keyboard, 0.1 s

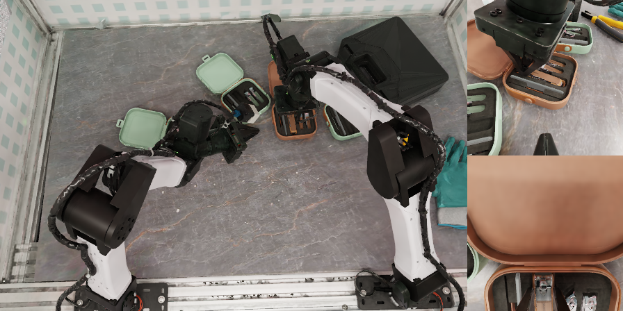R 129 852 470, -3 98 22, 99 0 11, 17. L 33 824 389, 81 41 41, 45 -1 -89, 0. Camera 880, -2 93 37, 100 2 0

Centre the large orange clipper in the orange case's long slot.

R> w1 x3
